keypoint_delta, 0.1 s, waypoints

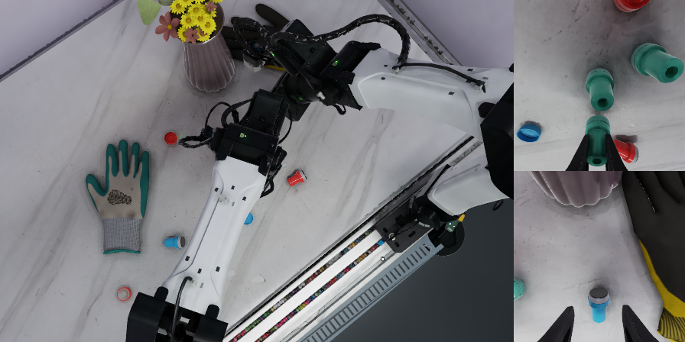R 47 719 284, -33 92 23, 55 -1 83, 47. L 4 724 125, 8 100 4, 57 -8 82, 17. Camera 773, 0 98 18, 100 0 0

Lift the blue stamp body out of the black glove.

R500499499498500498503500505 L500505499478503480494498502
